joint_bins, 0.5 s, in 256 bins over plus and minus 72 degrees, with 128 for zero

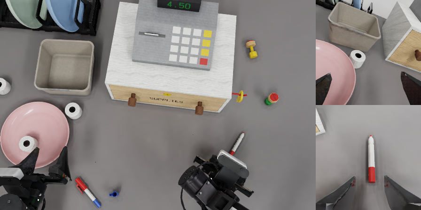R joints 48 84 35 -25 46 73, 260 -206 39, 65 -37 -66, -50 -87 -1, 37. L joints -5 13 9 -14 5 -24, 242 270 127, 93 -13 -35, 2 -92 40, 86. Camera 160 5 907, 28 0 -96, 6 -100 2

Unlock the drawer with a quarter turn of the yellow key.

127 128 128 130 128 126 108 128 128 128 128 128 128 255
